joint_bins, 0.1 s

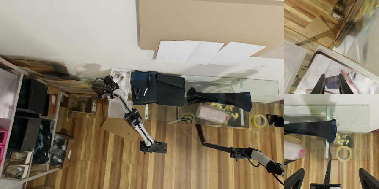R joints -13 76 98 -85 -7 -12, 268 -392 317, 47 2 -88, 2 -100 -1, 94. L joints 39 148 139 -74 -11 -80, 391 706 52, -3 24 -97, 87 48 9, 24. Camera 124 442 1499, 19 2 -98, 7 -100 0

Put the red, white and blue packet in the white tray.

128 128 128 128 128 128 255 128 129 129 128 128 128 0
